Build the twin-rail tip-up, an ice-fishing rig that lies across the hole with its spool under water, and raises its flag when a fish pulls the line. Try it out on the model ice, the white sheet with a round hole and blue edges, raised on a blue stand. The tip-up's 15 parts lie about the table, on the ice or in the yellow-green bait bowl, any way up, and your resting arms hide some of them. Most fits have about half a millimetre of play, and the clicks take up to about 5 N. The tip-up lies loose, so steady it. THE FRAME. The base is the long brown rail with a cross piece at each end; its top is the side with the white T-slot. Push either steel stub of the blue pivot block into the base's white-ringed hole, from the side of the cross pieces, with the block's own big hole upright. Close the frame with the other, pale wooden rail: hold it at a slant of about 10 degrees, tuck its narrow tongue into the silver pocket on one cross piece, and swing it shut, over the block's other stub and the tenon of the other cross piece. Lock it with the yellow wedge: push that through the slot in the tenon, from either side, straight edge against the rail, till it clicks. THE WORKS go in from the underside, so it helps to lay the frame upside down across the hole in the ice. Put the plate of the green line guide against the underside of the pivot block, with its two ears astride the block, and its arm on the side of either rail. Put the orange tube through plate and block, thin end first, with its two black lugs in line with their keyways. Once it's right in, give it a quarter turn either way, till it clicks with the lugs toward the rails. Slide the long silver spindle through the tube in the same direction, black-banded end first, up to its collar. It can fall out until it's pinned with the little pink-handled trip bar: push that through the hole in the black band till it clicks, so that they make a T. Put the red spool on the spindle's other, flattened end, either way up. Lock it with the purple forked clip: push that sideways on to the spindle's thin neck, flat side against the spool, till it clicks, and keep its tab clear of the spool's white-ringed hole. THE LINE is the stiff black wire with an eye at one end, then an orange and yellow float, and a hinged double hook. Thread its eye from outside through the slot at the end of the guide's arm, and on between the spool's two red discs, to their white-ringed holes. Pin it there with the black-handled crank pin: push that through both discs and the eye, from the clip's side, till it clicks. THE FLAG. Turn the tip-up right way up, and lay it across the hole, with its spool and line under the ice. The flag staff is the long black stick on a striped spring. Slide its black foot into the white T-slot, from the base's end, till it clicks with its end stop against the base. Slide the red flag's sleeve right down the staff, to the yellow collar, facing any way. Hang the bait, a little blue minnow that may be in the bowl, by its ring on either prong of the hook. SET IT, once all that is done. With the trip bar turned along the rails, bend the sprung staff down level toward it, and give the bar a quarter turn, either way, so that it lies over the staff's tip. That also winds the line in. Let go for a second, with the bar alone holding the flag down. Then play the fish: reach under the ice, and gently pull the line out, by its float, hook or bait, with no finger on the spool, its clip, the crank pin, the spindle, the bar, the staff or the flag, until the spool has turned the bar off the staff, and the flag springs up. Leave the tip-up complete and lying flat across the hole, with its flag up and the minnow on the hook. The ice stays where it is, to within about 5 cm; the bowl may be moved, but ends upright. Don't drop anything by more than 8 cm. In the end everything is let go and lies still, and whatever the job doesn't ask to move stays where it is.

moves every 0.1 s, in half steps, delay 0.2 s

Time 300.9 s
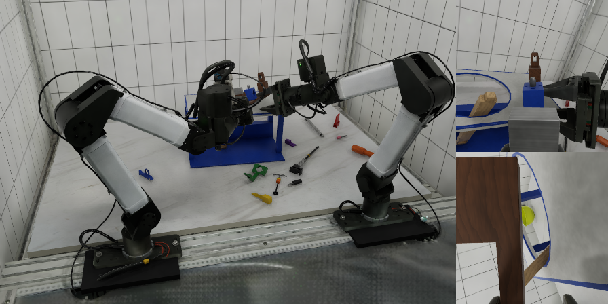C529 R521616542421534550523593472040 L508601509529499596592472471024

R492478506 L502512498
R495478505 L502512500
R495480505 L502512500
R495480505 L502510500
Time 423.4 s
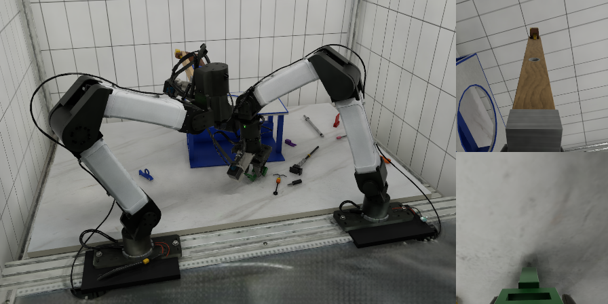C529 R518665516509598517415499553038 L483590513477499597525403505024

R508518508 L498504500
R506512508 L500504500
R509512506 L498504500
R509512506 L498504500
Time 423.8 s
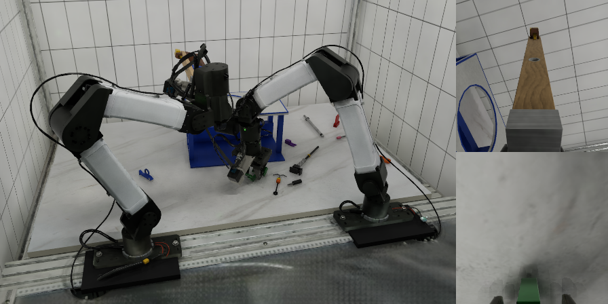C529 R519667516509598517415499553038 L483590513477499597525403505024

R511512507 L498504500
R511512507 L500504500
R511512507 L498504500
R511512507 L500504500
R511512505 L500504500
R511512507 L498504500
R509508504 L498504500
R505506503 L500504500
R505506503 L500504500
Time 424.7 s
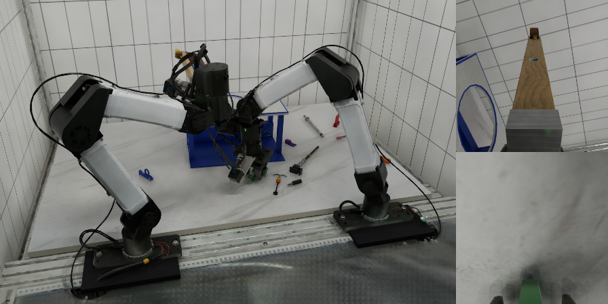C529 R519667516509598517415499553038 L483590513477499597525403505024

R505506503 L498504500
R505506503 L500504500
R505506503 L500504500
R505506503 L500504500
R505506503 L500504500
R504504501 L498504500
L500504500
hold
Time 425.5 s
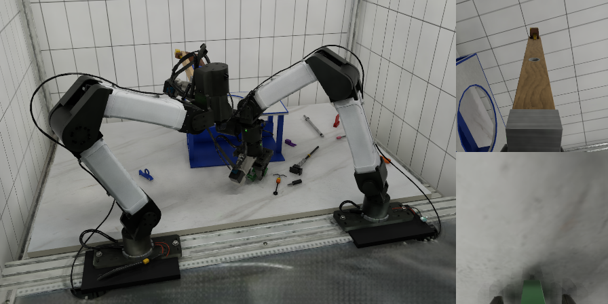C529 R520668517510598516415500553038 L483590513477499597525403505024

hold
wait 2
R500498500500500498462
R500498500500500500462
R500498500500500500484
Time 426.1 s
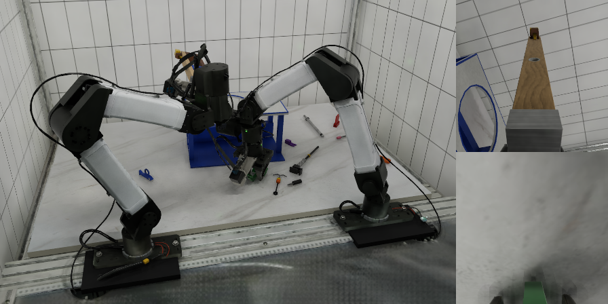C529 R520668517510598516415500552016 L483590513477499597525403505024

R500498500500500500492
R500498500500500500492
R500498500500500500491
R500476498
R500454498
R510426500498504502491
R518402504499508506491
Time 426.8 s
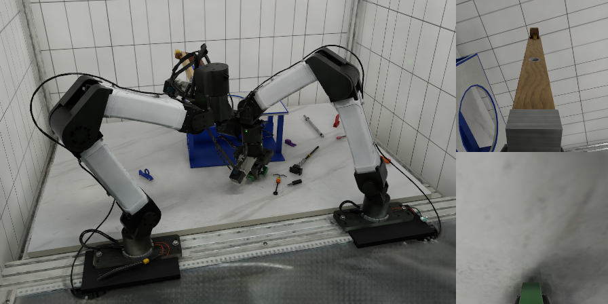C529 R521668516511598516415501552009 L483590513477499597525403505024

R518406504498510508491
R532404503498514510491
R539408499496516509491
R548406496493520511491
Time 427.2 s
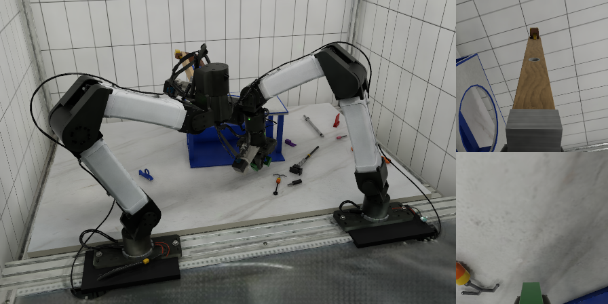C529 R523657518510598516417500555009 L483590513477499597525403505024

R548400494492526517491
R544396494491530521491
R537408492491528521491
R520416492492532525491
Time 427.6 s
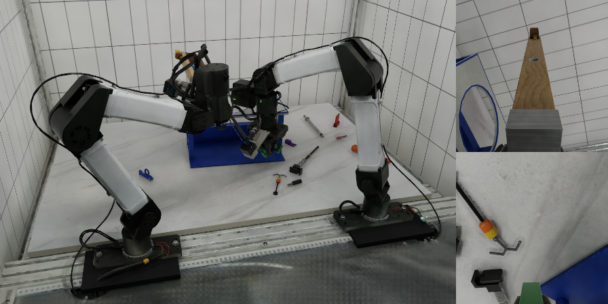C529 R532646520507599513423498564009 L483590513477499597525403505024

R506422493491536529491
R490426500493540533491
R478424505496544538491
R472424508495544540491
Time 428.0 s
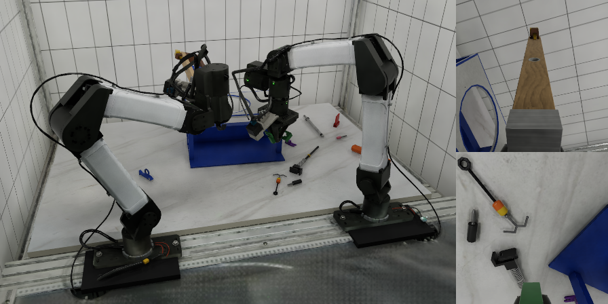C529 R535636521500600509435493576009 L483590513477499597525403505024

R470424508495544542491
R469420511495544542491
R469416511494544544491
R468412513494544546491
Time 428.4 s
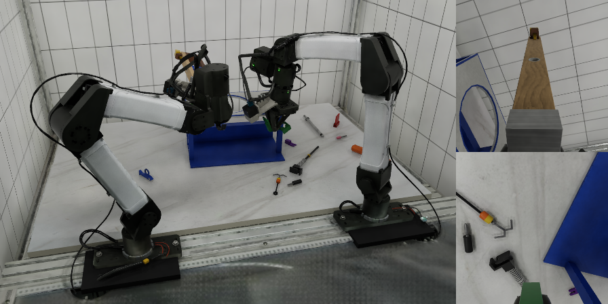C529 R532629524487599509453486587009 L483590513477499597525403505024

R469410511492544545491
R471406510491542547491
R471402510491542547491
R474398508491540549491
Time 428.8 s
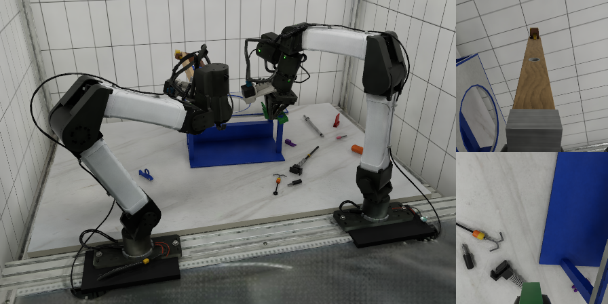C529 R530622527476597510472483595009 L483590513477499597525403505024

R474394508491540551491
R475390509491538551491 L516512510495506503490
R478386507490538553491 L535526518492510508490
R478386507491534551491 L558538525489516512490
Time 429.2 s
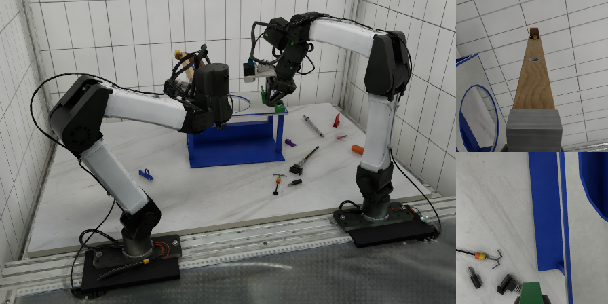C529 R528611530461591512498486599009 L484591514477499597526404506024

R481390504491530549491 L573538529490524510490
R482404500495522542491 L567520523493522503490
R484412496496518538491 L573502512500528492490
R487416495498516536492 L583490504505532485490
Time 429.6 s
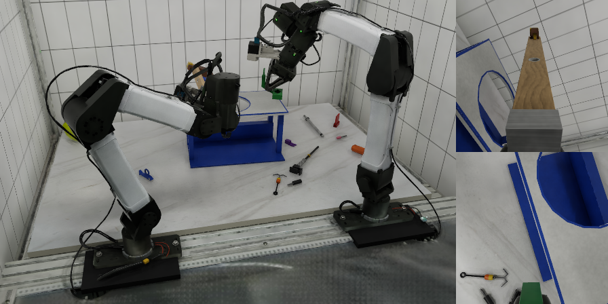C529 R527601533449585515516492598009 L492601517485506599538408512024

R486416497498516536491 L586488501506532481490
R488414497500514535491 L593482496509536477490
R488414497502512535491 L588476491510536474490
R488418497503510531491 L578466489512532472490
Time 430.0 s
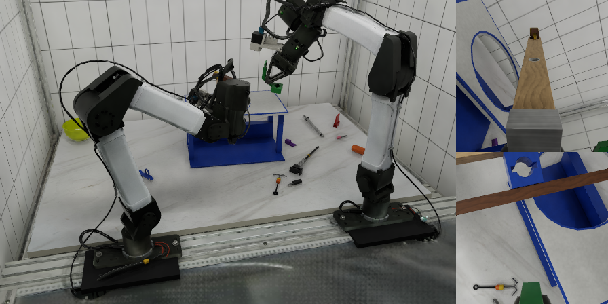C529 R527596533444581516525499597009 L504606517500509600541409508024

R489430495506506528491 L568462489512528472490
R487438495507502524491 L556464490512522472490
R489444495508500520492 L547466490510520474490
R488448497510500519491 L539466490510516476490
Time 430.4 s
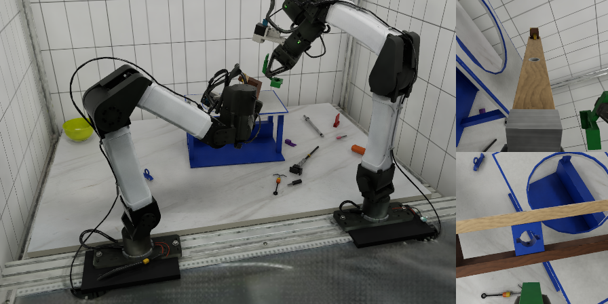C529 R527593533440578517530502596009 L513607515515508599537407502024

R488448497510500519491 L528466494509512479490
R489450495510500519491 L524470495509510479490
R489450495510500519491 L521472497506508481490
R488450497510500519491 L522472495506510481490
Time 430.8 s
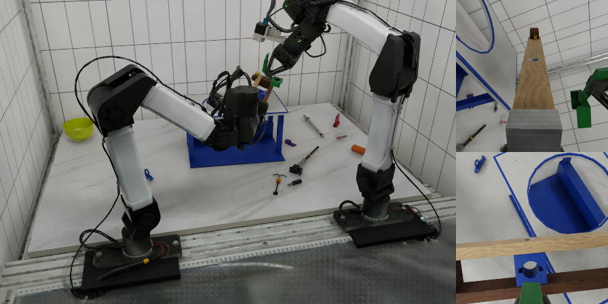C529 R527592533440578517530502595009 L519606514522505597533406497024

R488450497510498519491 L522474493506510481490
R488450497510498519491 L524472493506510481490
R488450497510498519491 L522474493506508481490
R488450497510498519491 L515474495506506483490
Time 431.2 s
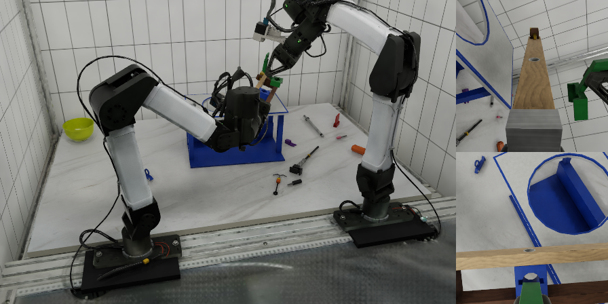C529 R527592533440578517530503595009 L521606513526504597532405496024

R488450497511498517491 L509472498506504483490
R490454498509500516491 L506470501506504483490
R492458498509500514491 L504472501506502483490
R492464498507500514491 L504472501505502485490
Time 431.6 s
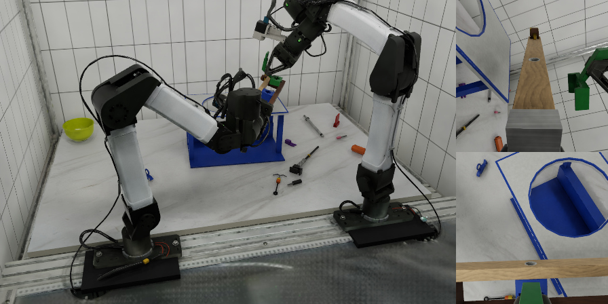C529 R526591533438577517530502595009 L523607512527504596531405495024

R492464498508500512491 L504474501505502485490
R492464498508500512491 L504474501505502485490
R492466498508500512491 L502474500505502485490
R492464498508500512491 L504474501505502485490
R492466498508500512491 L502476500505502485490
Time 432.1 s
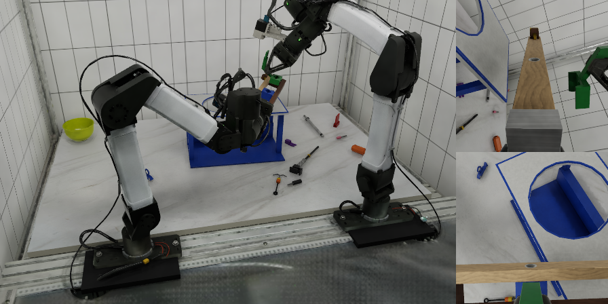C529 R526590533438576517530502595009 L523606512528504596531405495024

R492466498508500512491 L502476500503502486490
R492466498508500512491 L502478500503502486490
R492466498508500512491 L502478500503502486490
R492466498508500512491 L504478501503502486490
R495468497506500512491 L504476501503502486490
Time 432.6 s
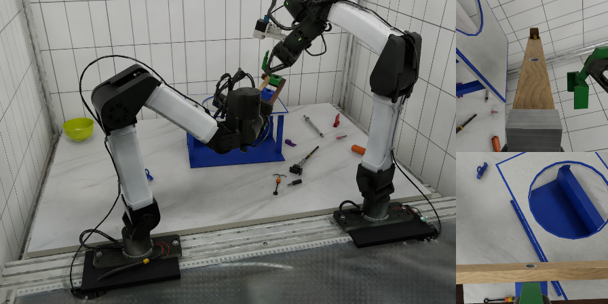C529 R526590533437576518530502595009 L523606512528503596530405494024

R495476497505500507491 L504478501503502486490
R496486499 L502478500503502486490
R498496502 L502478500503502486490
L502478500503502486490
